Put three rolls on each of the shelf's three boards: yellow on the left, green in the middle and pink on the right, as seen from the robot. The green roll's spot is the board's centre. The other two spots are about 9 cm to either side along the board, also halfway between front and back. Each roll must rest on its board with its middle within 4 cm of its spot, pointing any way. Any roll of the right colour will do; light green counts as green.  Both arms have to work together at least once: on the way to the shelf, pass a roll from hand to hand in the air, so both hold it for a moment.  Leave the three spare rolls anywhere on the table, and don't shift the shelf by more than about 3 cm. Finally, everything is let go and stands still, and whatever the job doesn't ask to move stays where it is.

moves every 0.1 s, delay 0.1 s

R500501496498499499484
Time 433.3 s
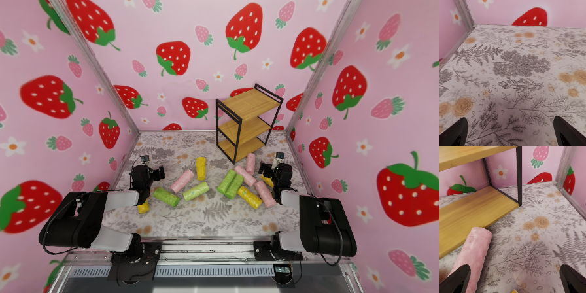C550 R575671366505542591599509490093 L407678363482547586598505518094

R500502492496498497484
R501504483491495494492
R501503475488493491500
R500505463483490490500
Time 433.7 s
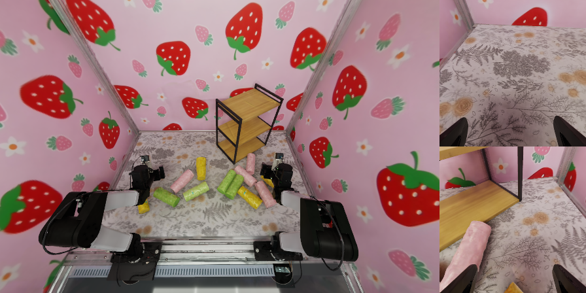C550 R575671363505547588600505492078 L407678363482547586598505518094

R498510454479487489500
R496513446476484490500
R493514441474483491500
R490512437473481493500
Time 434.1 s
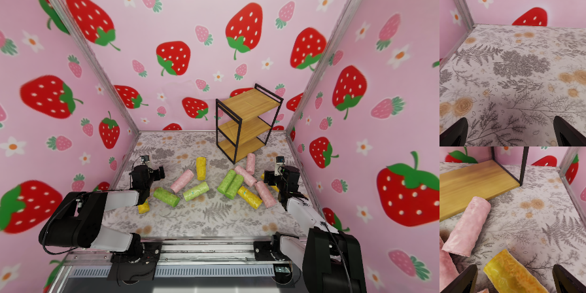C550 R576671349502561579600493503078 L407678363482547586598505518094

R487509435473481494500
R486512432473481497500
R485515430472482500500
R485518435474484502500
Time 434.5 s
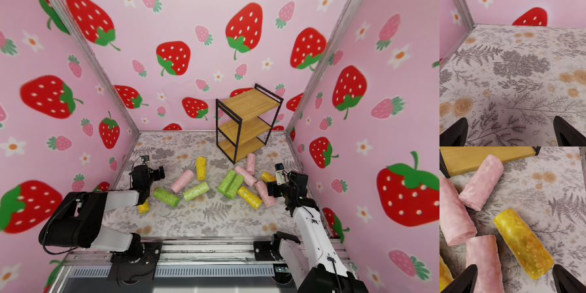C550 R575672332495577564598490519078 L407678363482547586598505518094

R483515442477485504500
R484511455483488505500
R486505465487490505500
R489501478492493504500
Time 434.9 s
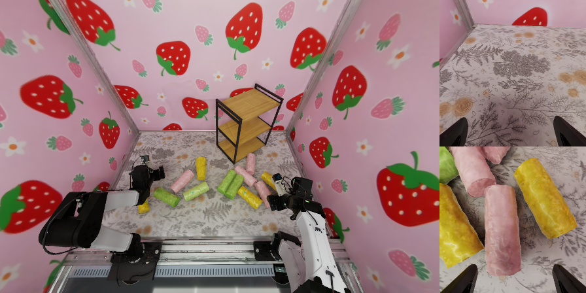C550 R572676318488588546595497530078 L407678363482547586598505518094

R491497487496495503500
R494496494499497502500
R495495497
R496495498
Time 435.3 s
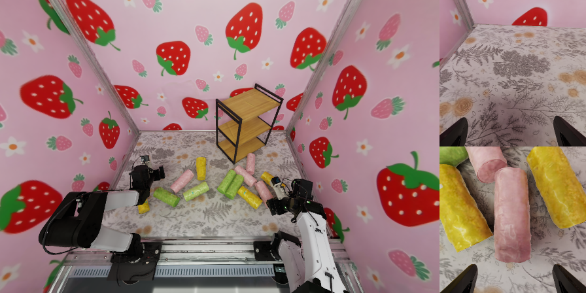C550 R571677315486589543594499533078 L407678363482547586598505518094

R496495498
R496495499
R496495499
R496495499
R496495499
R496495499
R496496499
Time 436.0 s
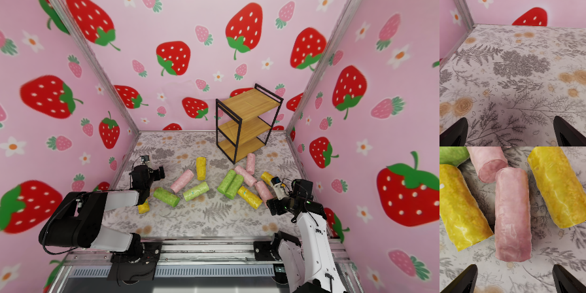C550 R570676315485589543594499534078 L407678363482547586598505518094

R497497499
R498499499
hold
hold
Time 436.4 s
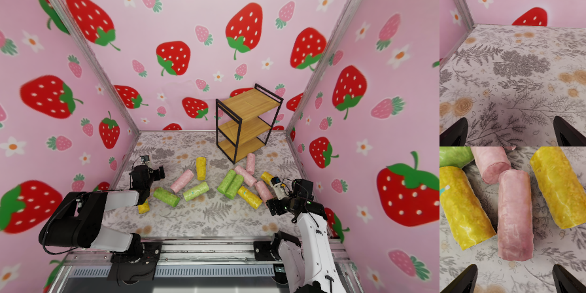C550 R570676315484589543594500534078 L407678363482547586598505518094

hold
R501507503500498501506
R502514506500497501506
R503523509500497500500
R503532510500497500500
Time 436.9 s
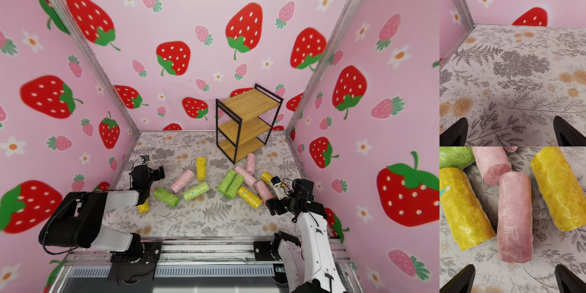C550 R570678316483589543593501536083 L407678363482547586598505518094

R502532510
R502527511503498499500
R502521511504499499500
R501518510504499499500
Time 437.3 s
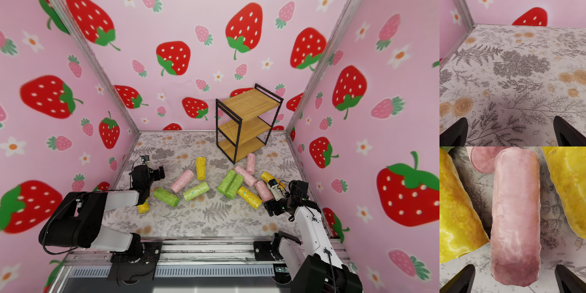C550 R570687317481590540593503538083 L407678363482547586598505518094

R500516508503500499500
R500515506
R499512504
R500510502
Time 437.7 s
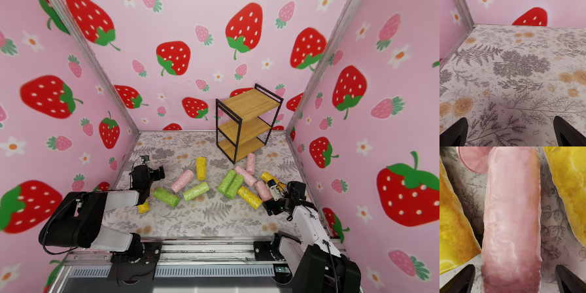C550 R570691319482589541592501539083 L407678363482547586598505518094

R500509501501501500460
R499509500500501500460
R499508498499501500460
R499507498499501500470
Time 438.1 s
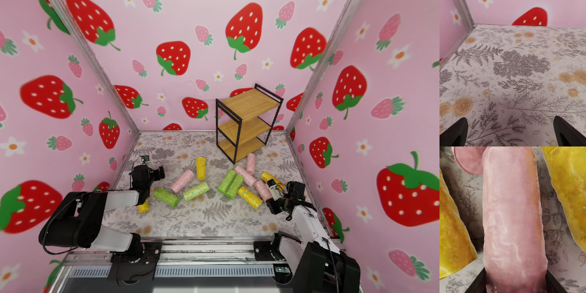C550 R570691320482589543592500539043 L407678363482547586598505518094

R499507497499501500474
R499507497499501500474
R503500497499501500474
R506493496
R512477498
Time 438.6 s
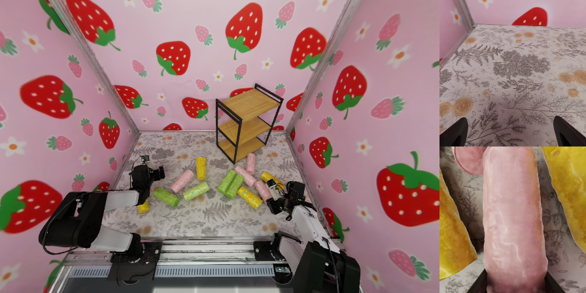C550 R571691320482589542592500539043 L407678363482547586598505518094

R517462501501500500490
R520454519503498501490
R518455531503495501490
R517470549500495503490
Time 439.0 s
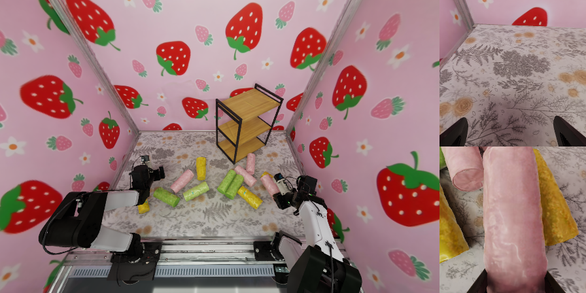C550 R579676327484587547592496538043 L407678363482547586598505518094

R519482561498497504490
R522498569495501504490
R524504574496503502490
R525512577497505501490
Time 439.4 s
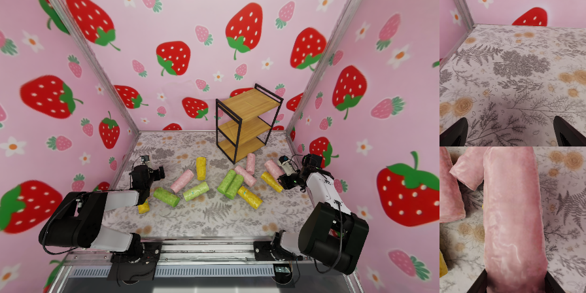C550 R586672348480588542591502541043 L407678363482547586598505518094

R528518577498508500490
R528524572499509499490
R527528566500509498490
R520532547501508497490
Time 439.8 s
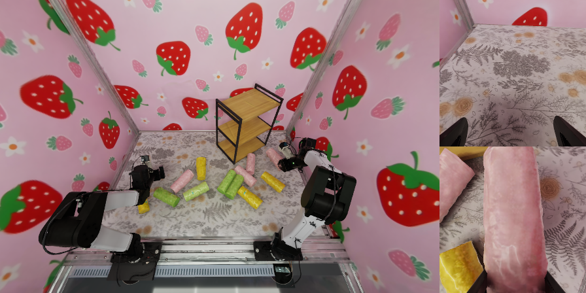C550 R594679372481589541593504536043 L407678363482547586598505518094

R515534534501507497490
R509531518501505498490
R507527514501504498490
R506520510502503498526
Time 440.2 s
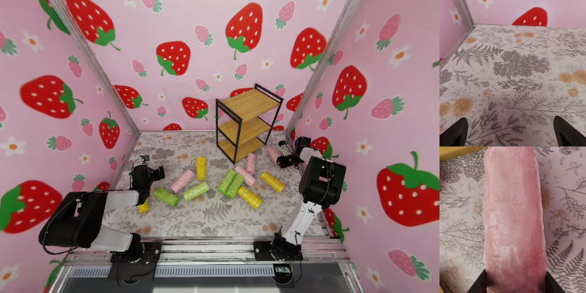C550 R597688379483589541594503533043 L407678363482547586598505518094

R504518507501503498526
R502516504500503498521
R501517500499503499500
R500517497497502500500
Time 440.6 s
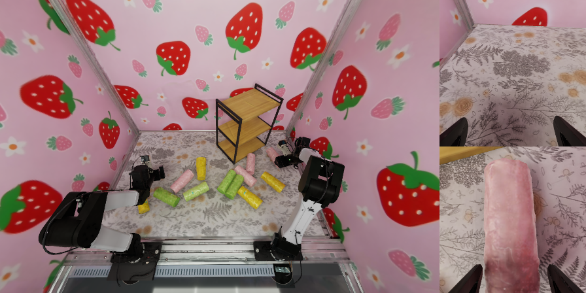C550 R598689381484588545595500533068 L407678363482547586598505518094

R500517496497502500500
R500516497502502502500
R500516499507503504500
R500514500516503507500
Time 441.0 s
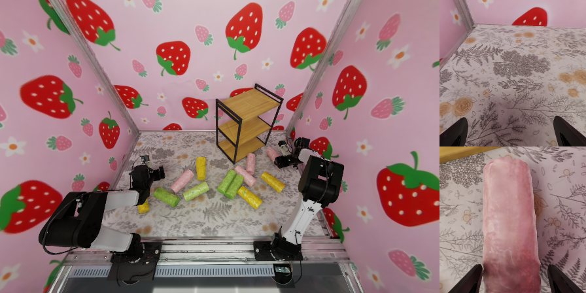C550 R597692381483587546594501533068 L407678363482547586598505518094

R501505505525503509500
R505494509532503509500
R500500500500500500500
R500500500500500500500
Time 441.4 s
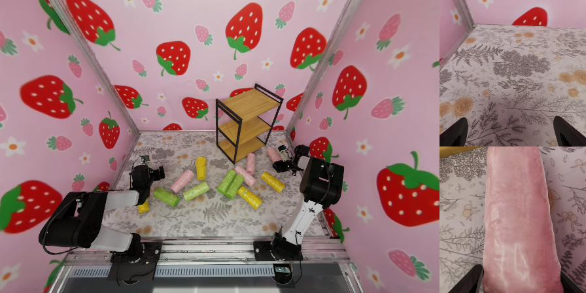C550 R596696379478579557595503532068 L407678363482547586598505518094

R502502499494501498500
R500512494495501499500
R497517489494501500500
R498515491495501499500
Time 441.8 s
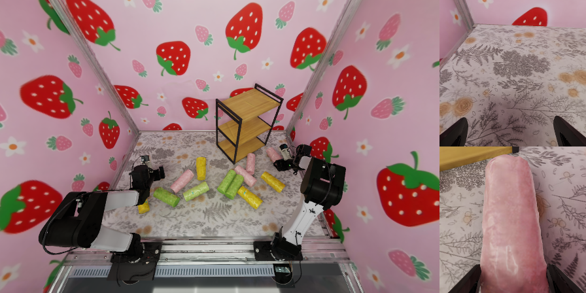C550 R598693381479580556595503532068 L407678363482547586598505518094

R498515492495501499500
R498515492496501499500
R498514492496501500500
R498514492496501500500
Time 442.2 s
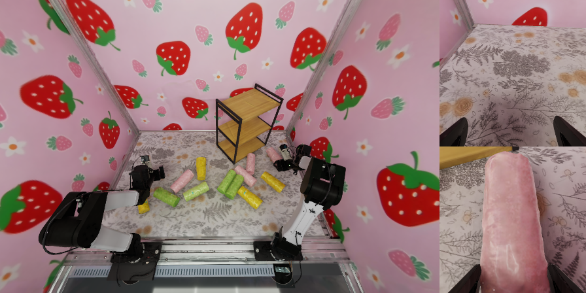C550 R597693380479580556595503532068 L407678363482547586598505518094

R498513493496501500500
R498513493496501499500
R499506494500501501505
R499499495504501502505
R499496496510502503500
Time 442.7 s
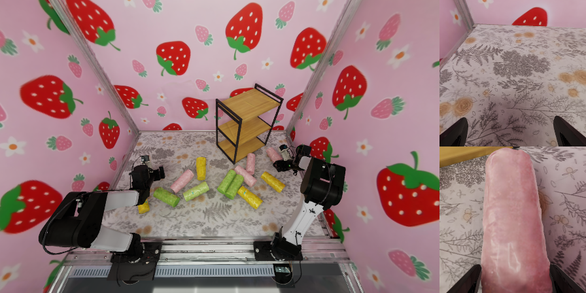C550 R597694379478581555595504532072 L407678363482547586598505518094

R499490501516502504500
R503486506521502505500
R506483510524503505500
R506485511525503505500
